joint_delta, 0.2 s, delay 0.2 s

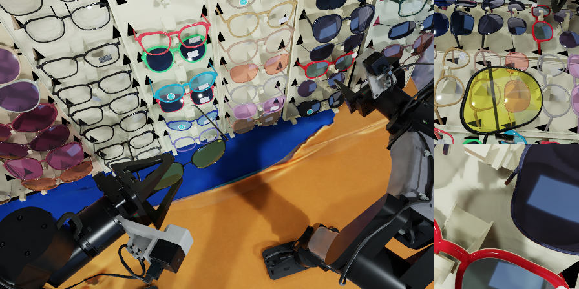R joints -52 79 54 -9 -57 -55, 333 -419 225, 94 17 -30, 28 -88 38, 77. L joints -35 44 58 -24 30 74, 179 10 373, 43 -89 -16, -39 -2 -92, 45. Camera 47 -21 801, 34 -10 -94, -28 -96 0

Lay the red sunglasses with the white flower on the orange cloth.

R500500497521503515501 L500500500500500500493
